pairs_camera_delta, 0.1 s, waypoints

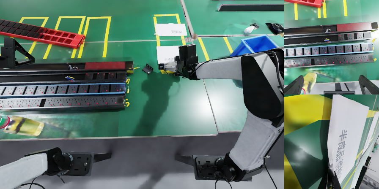R 200 -176 682, 1 -36 93, -3 -93 -36, 8. L -347 -95 315, 0 -6 100, 100 4 0, 95. Camera 563, -1 -42 -91

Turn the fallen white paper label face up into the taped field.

R: position x=-6 y=-5 z=-15 rotation rx=+1.8 ry=-1.1 rz=-0.1 grip=-7 | L: position x=+0 y=+0 z=+0
